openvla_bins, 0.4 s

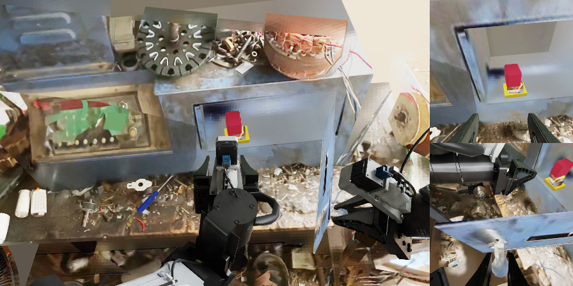R 190 107 551, -73 13 67, 33 -79 51, 18. L 19 34 653, 1 -69 73, 100 -1 -2, 57. Camera 712, -8 -57 -82

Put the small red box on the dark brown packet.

128 128 128 128 128 128 36 78 142 122 120 153 166 158
